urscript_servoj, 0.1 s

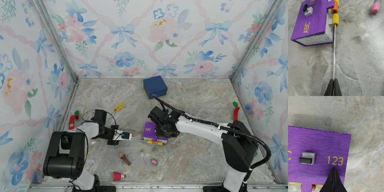R joints 50 106 77 -51 12 50, 271 -35 67, 26 0 -96, -2 -100 -1, 0. L joints -3 90 40 -28 46 99, 258 170 40, 11 -73 -68, -94 15 -31, 3. Camera -119 70 881, 62 0 -78, 0 -100 0
servoj([0.8722, 1.8465, 1.3490, -0.8892, 0.2095, 0.8701]) # right
rq_move(255) # right
servoj([-0.0498, 1.5644, 0.6974, -0.4825, 0.8051, 1.7248]) # left
rq_move(247) # left

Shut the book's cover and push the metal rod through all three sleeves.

servoj([0.8869, 1.8320, 1.2970, -0.8662, 0.2036, 0.8810]) # right
rq_move(255) # left
